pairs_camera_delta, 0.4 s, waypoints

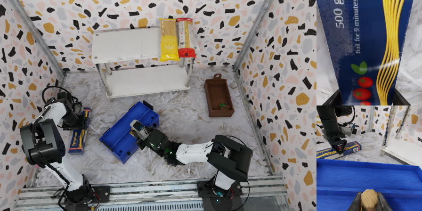R -111 111 879, -73 -41 55, 64 -69 33, 22. L -420 121 1004, 0 49 87, 100 -3 2, 66. Camera 949, 0 -53 -85

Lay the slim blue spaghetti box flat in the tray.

R: position x=+36 y=+5 z=-26 rotation rx=-1.4 ry=+3.3 rz=+2.1 grip=+18 | L: position x=+1 y=+0 z=+0 rotation rx=+0.0 ry=+0.2 rz=+0.0 grip=-51
